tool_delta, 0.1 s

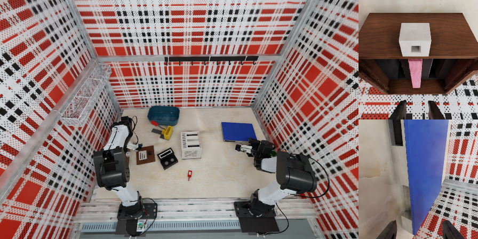R 464 840 515, 7 50 86, 3 -87 50, 51. L -362 773 421, -50 86 -6, 14 1 -99, 24. Camera 896, 0 76 65, 100 0 0

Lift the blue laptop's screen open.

R500503506499500500499 L500500500500500500499
